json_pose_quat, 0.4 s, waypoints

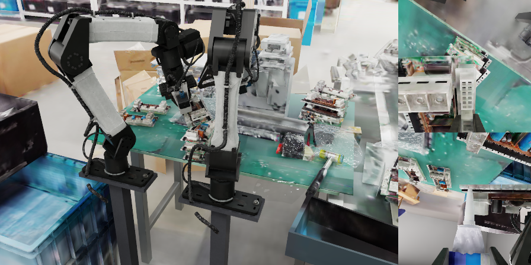R 271 2 218, -8 70 -71, -95 -26 -16, 37. L 173 20 162, 11 -20 -97, -53 82 -23, 10. Camera -725 -368 638, 81 31 -49, 36 -93 0
{"right": {"position": [0.271, 0.002, 0.218], "rotation": [0.285, -0.754, 0.535, 0.254], "gripper": 0.037}, "left": {"position": [0.173, 0.020, 0.162], "rotation": [0.023, -0.280, 0.953, -0.113], "gripper": 0.010}}

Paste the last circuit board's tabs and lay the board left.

{"right": {"position": [0.260, 0.017, 0.219], "rotation": [0.278, -0.769, 0.512, 0.262], "gripper": 0.035}, "left": {"position": [0.191, 0.050, 0.160], "rotation": [0.031, -0.356, 0.928, -0.107], "gripper": 0.000}}
